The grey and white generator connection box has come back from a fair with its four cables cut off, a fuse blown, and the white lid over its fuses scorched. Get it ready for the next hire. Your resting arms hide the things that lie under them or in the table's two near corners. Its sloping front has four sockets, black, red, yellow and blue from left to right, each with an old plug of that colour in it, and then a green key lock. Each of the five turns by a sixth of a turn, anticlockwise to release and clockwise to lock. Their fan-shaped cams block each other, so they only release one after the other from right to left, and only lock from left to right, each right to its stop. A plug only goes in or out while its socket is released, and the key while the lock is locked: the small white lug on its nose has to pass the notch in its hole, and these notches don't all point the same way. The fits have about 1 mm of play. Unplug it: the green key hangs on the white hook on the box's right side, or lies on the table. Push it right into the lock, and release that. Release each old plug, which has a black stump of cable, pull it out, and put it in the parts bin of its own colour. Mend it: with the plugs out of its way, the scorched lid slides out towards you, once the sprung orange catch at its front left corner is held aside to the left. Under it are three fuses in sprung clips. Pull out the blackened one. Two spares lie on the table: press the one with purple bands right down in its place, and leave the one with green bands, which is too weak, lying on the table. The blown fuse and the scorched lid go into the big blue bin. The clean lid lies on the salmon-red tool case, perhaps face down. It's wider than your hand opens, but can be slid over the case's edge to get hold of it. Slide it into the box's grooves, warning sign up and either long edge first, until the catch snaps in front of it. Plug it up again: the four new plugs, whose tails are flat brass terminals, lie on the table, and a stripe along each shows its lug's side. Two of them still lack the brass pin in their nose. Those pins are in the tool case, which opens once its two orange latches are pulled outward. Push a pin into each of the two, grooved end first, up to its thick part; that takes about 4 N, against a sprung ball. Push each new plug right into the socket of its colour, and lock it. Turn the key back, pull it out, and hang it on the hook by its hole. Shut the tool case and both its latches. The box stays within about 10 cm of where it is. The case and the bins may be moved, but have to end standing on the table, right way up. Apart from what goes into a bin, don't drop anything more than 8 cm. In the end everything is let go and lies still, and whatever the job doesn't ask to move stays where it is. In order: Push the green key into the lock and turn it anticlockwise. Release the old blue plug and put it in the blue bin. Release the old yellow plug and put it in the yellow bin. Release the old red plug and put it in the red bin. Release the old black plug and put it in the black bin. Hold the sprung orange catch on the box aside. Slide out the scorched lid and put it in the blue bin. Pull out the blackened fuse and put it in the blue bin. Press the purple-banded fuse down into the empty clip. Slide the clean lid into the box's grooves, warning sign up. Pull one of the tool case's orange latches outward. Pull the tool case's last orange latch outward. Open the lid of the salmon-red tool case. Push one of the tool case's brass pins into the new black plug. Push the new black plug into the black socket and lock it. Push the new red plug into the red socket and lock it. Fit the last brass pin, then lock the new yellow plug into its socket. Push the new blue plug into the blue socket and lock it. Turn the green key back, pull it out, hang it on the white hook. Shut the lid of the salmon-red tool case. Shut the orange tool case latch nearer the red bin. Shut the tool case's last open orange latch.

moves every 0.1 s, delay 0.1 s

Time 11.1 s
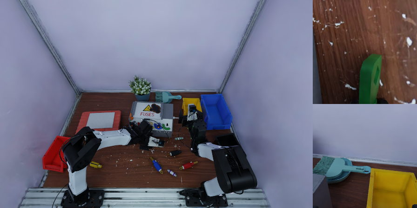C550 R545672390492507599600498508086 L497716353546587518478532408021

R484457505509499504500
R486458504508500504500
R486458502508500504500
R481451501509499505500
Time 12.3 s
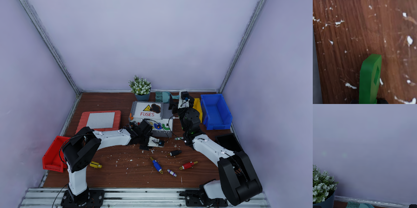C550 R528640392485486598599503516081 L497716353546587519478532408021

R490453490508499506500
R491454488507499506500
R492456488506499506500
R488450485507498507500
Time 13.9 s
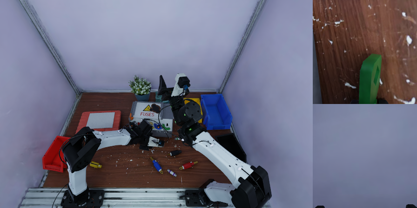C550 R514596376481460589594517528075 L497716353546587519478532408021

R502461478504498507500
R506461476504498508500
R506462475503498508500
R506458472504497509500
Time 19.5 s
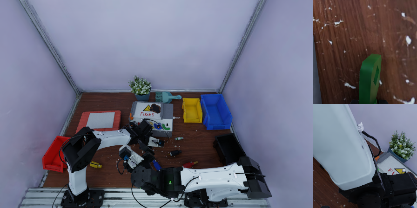C550 R474650321453520586577461551066 L497716353546587519478532408021

R511537488507500481500 L480467486
R515538488508500479500 L480470476498506504490
R517539487510499478500 L480479469496511507490
R515530491509500482500 L482494470494511509490
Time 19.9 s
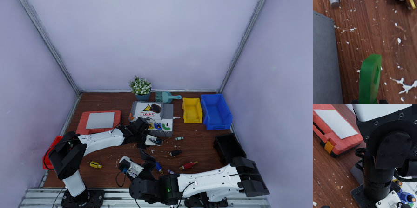C550 R476662316455524586567445551066 L494703350550584521477536409021

R517530491510500481500 L485497470494515511490
R519531491511500480500 L488495472494518511490
R517525493510500483500 L492494477495516508490
R521527493512499481500 L493489475495518507490
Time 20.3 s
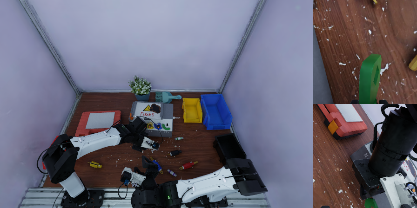C550 R480672311456527586553431549066 L490700343545589512464530412021

R523526494513499480500 L490487471495520508490
R527528492516497477500 L488482466494524508490
R529528493518497476500 L486478463493526507490
R531526495519496476500 L484479461492527507490
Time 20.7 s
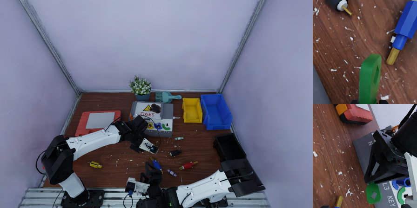C550 R486681308457527586536418544066 L488695337541591502447526419021

R531523496520496477500 L484481460491527507490
R523513499516498483500 L487490467492520506490
R514503502511500490500 L488493468492520506490
R507496504508502495500 L489495469491521506490
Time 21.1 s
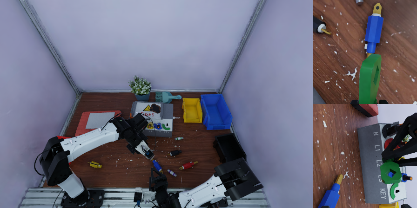C550 R493689305457525587516408534066 L486689329537592490429521432021

R506495504506502497500 L492495475493517505490
R505495503506502497500 L498504481493514504490
R504495503505501498500 L500515485492511505490
R503496502504501499500 L502519489492510505490
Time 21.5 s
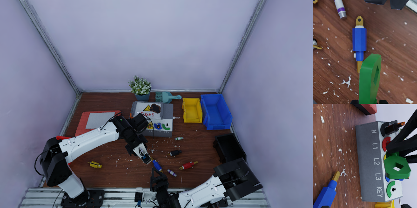C550 R494689306458523588514406531066 L485686324534593483420519443021

R501497501 L503520491493509505490
R501498500 L503517492493508504490
L503515492494507504490
L504514492494506504490
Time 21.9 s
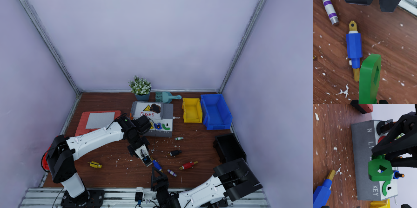C550 R494688306459521589514405528066 L486689323531593479416516448021

L503515491494506504490
L502514492494505504490
L500512493494504504490
L499509494495503503490
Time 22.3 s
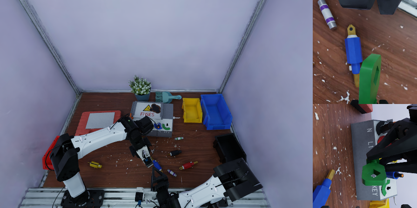C550 R494688306459520589514405528066 L488691323530593476414515452021

L499508494495502503490
L498508494495502503490
L498508494495502504490
L498507494495501503490
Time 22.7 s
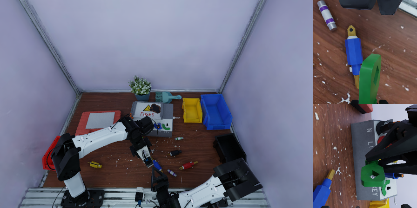C550 R494688306459520589514405528066 L488692323529592475413515453021

L498505495496501503490
L497502496
L498500498
hold
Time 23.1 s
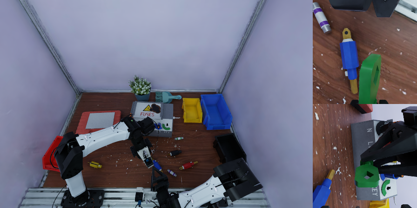C550 R494688306459520589513405528066 L488693321527592472412511453021

hold
hold
hold
R498501503
R497501505
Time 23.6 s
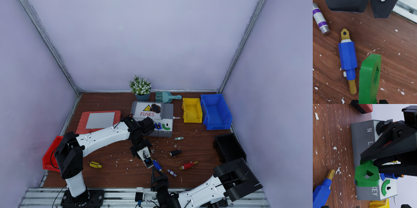C550 R494688306459520589514405528066 L488693321526592471412511453021

R497502508
R497503510
R495502510500500500500
R493501508
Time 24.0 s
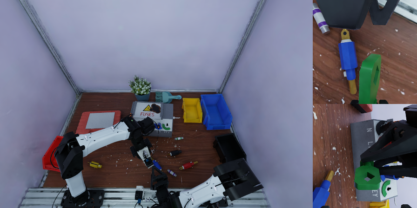C550 R494689308459520589514405528066 L488693321526592471412511453021

R493501508
R493502508
R494503508
R493503508500499501500
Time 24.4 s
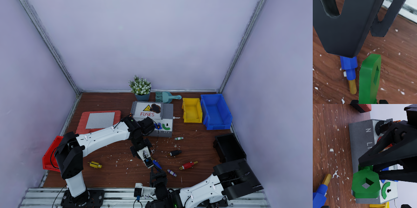C550 R493689310460519589515405527066 L488693321526592471412511453021

R493504508
R493504508
R493503508
R493502508
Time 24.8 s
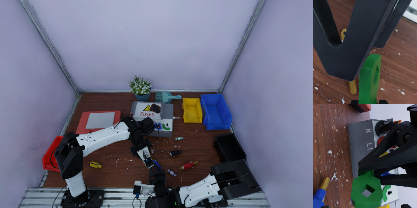C550 R492690313460519590515405527066 L488693321526592471412511453021

R493504508
R493504507
R493504508
R493503508500499501500
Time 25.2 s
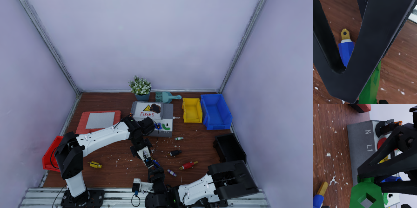C550 R490690315460519590515405527066 L488693321526592471412511453021

R493503509
R493503508
R495502505
R496501503
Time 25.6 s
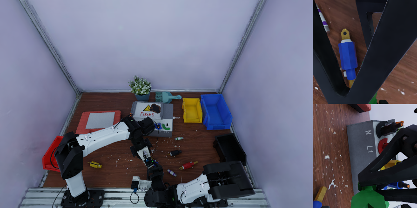C550 R489691318461518590516405526066 L488693321526592471412511453021

R497501501
R499502502
R499502502
R499503502
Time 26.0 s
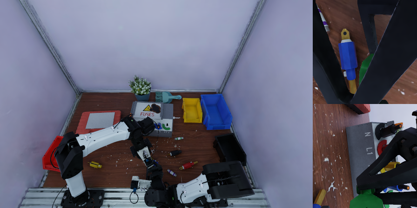C550 R489691318460518590517405527066 L488693321526592471412511453021

R499502501
hold
hold
hold
